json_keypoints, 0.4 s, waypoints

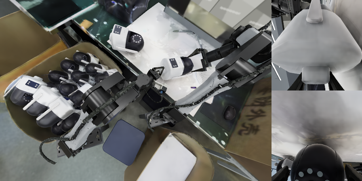R 256 -485 77, 17 48 -86, -98 1 -19, 93. L 261 -282 67, 41 -91 -1, 0 2 -100, 41. Camera 56 -6 558, 23 -18 -96, -26 -96 12
{"right": {"points": [234.9, -542.4, 180.6, 310.8, -485.7, 87.8, 200.2, -484.3, 66.6]}, "left": {"points": [211.8, -172.1, 68.4, 261.0, -281.1, 36.6, 260.8, -282.0, 97.1]}}

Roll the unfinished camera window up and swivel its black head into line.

{"right": {"points": [216.9, -563.3, 215.4, 296.8, -504.4, 127.3, 196.7, -538.3, 86.7]}, "left": {"points": [207.4, -167.6, 51.5, 252.4, -275.4, 16.0, 255.0, -279.7, 60.4]}}
